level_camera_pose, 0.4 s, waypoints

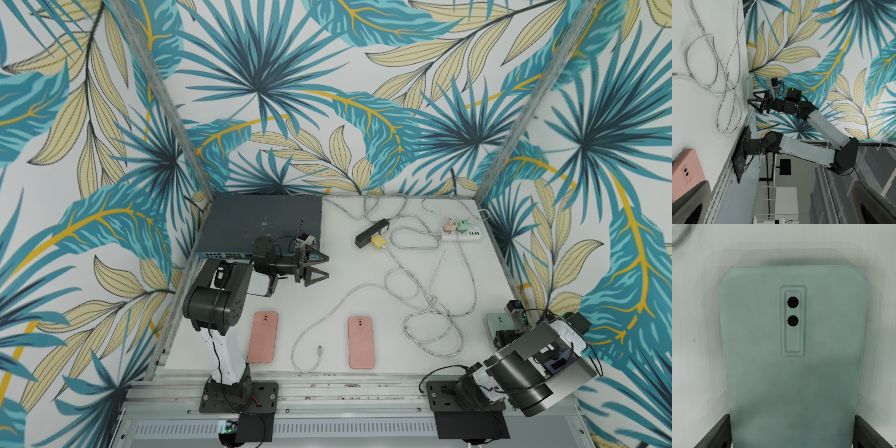R 530 867 241, 4 96 26, 100 -5 1, 74. L -24 733 418, 100 1 -6, 1 -100 3, 92. Camera 897, 1 78 62, 100 -1 0
R632717310504596526600495501074 L494683355600501494501400503092

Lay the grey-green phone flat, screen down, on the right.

R628720308498597525600502501060 L494683355600501494501400503093
